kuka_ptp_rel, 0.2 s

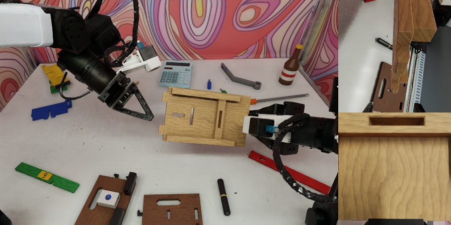R joints -7 35 19 -21 -44 -85, 226 -213 136, 65 62 -43, 63 -13 76, 40. L joints -31 94 75 -61 54 24, 205 23 186, -32 -75 -57, -74 -18 65, 37. Camera -127 -34 495, 74 2 -68, 0 -100 -3

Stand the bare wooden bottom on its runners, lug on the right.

R: GRIP(0.0)
L: PTP_REL {A1 -2.12, A2 -0.20, A3 -2.31, A4 4.90, A5 -0.87, A6 -3.58}
L: GRIP(38.5)
